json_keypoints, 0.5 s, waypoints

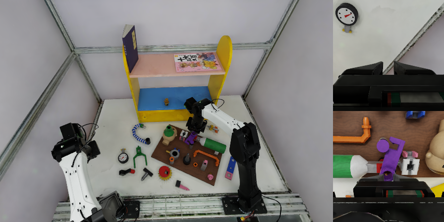R 370 -104 103, 6 3 -100, 43 90 5, 18. L 198 416 216, 35 21 -91, -48 88 2, 17. Camera -118 62 877, 65 -1 -76, -3 -100 -2
{"right": {"points": [362.2, -107.2, 222.5, 361.6, -121.1, 101.8, 378.0, -86.9, 103.8]}, "left": {"points": [156.2, 390.5, 325.8, 188.9, 432.3, 216.6, 206.4, 400.2, 215.7]}}

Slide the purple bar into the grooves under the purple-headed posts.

{"right": {"points": [362.5, -107.6, 216.6, 353.3, -125.0, 96.6, 374.6, -93.1, 96.5]}, "left": {"points": [156.3, 390.5, 325.7, 189.3, 431.7, 216.4, 206.3, 400.4, 215.6]}}
